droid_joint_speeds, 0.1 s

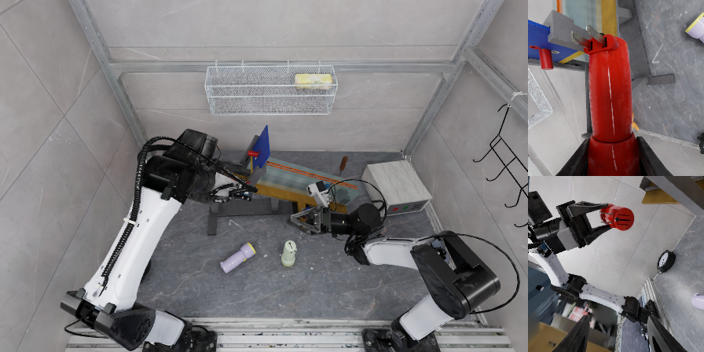R joints 27 93 34 76 -61 82, 256 -7 259, 2 99 14, 38 12 -92, 54. L joints -23 83 104 -75 -8 87, 323 197 340, 59 -11 -80, -76 28 -59, 43. Camera -114 72 896, 63 0 -77, -1 -100 0

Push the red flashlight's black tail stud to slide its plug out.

[0.00, 0.00, 0.00, 0.00, 0.00, 0.00, 0.40, 0.16, 0.36, 0.16, 0.22, 0.05, 0.16, 1.00]
